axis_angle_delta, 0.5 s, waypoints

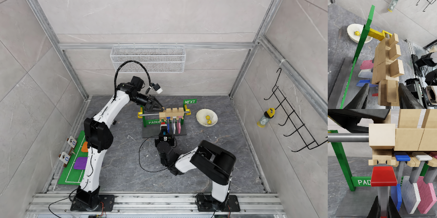R 338 -39 140, 99 8 -11, 8 -100 1, 12. L 422 -25 237, -15 -89 -43, -88 -8 47, 44. Camera -128 -44 890, 64 0 -77, 0 -100 0

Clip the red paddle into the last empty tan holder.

right position: 0.0 0.0 0.0; rotation: 0.29 -0.73 -0.61 0.1; gripper: 0.0
left position: -0.4 -0.1 0.5; rotation: -0.30 0.61 -0.73 0.9; gripper: 4.4
